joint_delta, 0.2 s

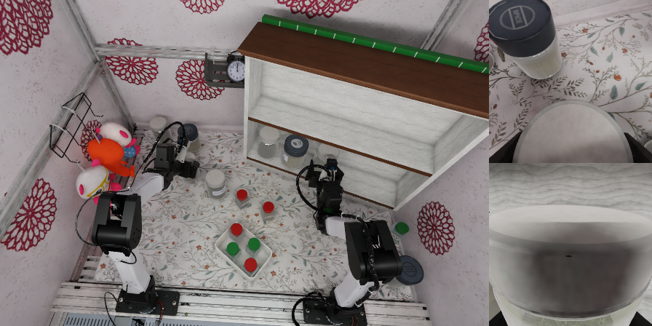R joints 7 101 38 58 12 2, 472 -284 175, 99 -9 -6, -9 -100 0, 80. L joints -2 110 69 -2 10 10, 508 249 95, 71 -21 -67, -29 -96 0, 92. Camera -91 -3 982, 57 2 -82, 5 -100 1

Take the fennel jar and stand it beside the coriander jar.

R500501500493500498489 L500500500500500500498
